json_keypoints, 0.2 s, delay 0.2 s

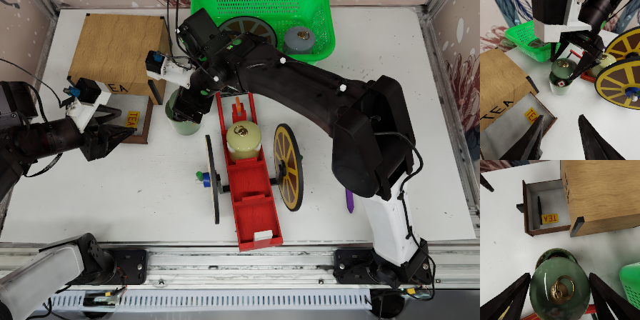R 360 130 115, 12 58 -80, 98 -22 -1, 80. L 280 246 153, 50 -67 -54, -79 -61 3, 47. Camera -1 0 700, 34 0 -94, 0 -100 0
{"right": {"points": [346.1, 60.0, 211.0, 311.6, 141.0, 115.4, 408.8, 119.5, 114.0]}, "left": {"points": [219.9, 326.6, 218.3, 253.8, 225.4, 153.9, 306.8, 266.8, 152.0]}}

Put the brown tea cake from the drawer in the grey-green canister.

{"right": {"points": [345.7, 77.0, 204.9, 316.7, 156.6, 109.1, 402.8, 137.7, 107.9]}, "left": {"points": [219.9, 326.6, 218.3, 254.2, 225.8, 153.9, 306.4, 266.4, 152.0]}}
